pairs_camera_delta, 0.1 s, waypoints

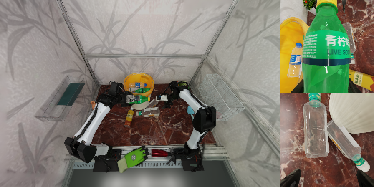R 194 84 881, -50 46 73, -8 -87 49, 87. L -52 44 723, 61 8 79, 4 99 -13, 53. Camera 888, 1 -64 -77

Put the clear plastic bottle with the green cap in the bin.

R: position x=+1 y=+32 z=+16 rotation rx=-8.0 ry=-2.3 rz=-1.3 grip=-1 | L: position x=-30 y=-42 z=-22 rotation rx=+9.9 ry=-2.0 rz=-2.6 grip=-5
